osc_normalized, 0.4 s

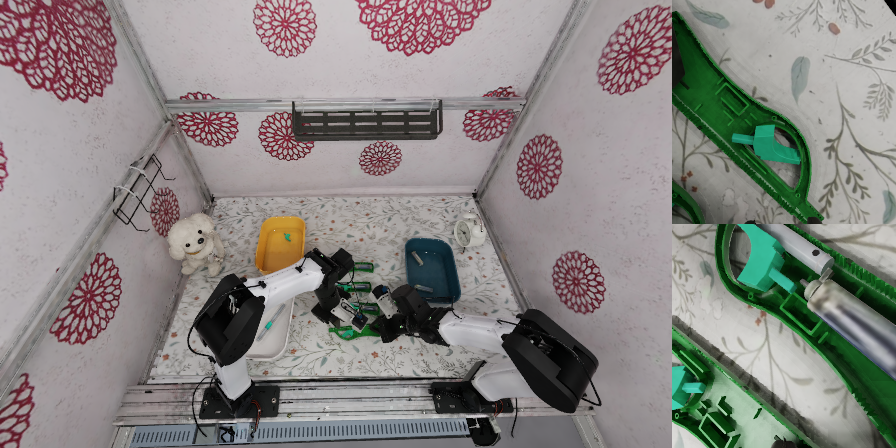R 187 -62 15, 19 63 -75, 52 -71 -47, 0. L 187 41 63, -25 -26 -94, -75 66 2, 22. Camera -121 56 880, 64 -1 -77, -2 -100 0

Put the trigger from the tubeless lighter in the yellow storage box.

[-0.003, 0.002, 0.000, 0.000, 0.000, 0.000, 1.00, -0.008, -0.070, -0.029, -0.013, -0.003, -0.067, 0.50]
